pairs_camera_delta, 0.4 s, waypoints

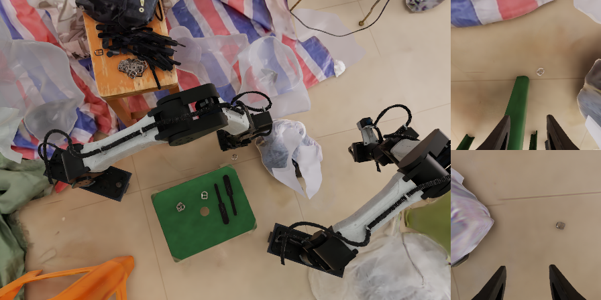R 482 -5 1146, -14 -10 99, 98 -17 12, 46. L 18 -25 1084, -11 21 97, 96 -22 15, 39. Camera 1239, 9 -20 -98

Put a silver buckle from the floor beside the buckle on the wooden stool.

R: position x=+73 y=-12 z=+128 rotation rx=+3.6 ry=+3.0 rz=+21.4 grip=+1 | L: position x=+21 y=+50 z=+135 rotation rx=-2.3 ry=+5.3 rz=+23.4 grip=+1
